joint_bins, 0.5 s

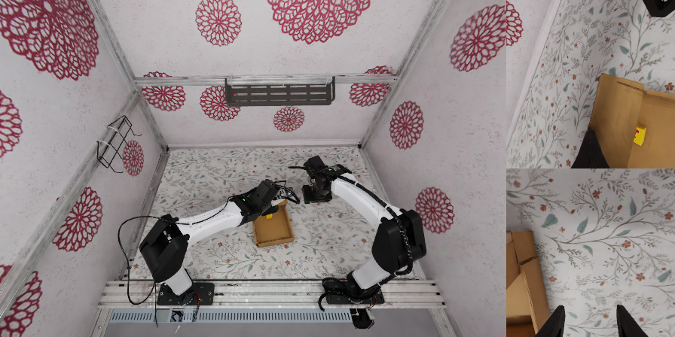R joints 22 93 76 -61 4 18, 321 -188 133, 24 1 -97, 6 -100 1, 48. L joints -50 95 67 -16 -15 32, 323 -21 157, 65 -37 -67, -76 -34 -55, 0. Camera -126 41 891, 63 1 -78, -1 -100 -2

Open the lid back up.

128 128 128 128 128 128 137 133 131 133 129 131 131 0
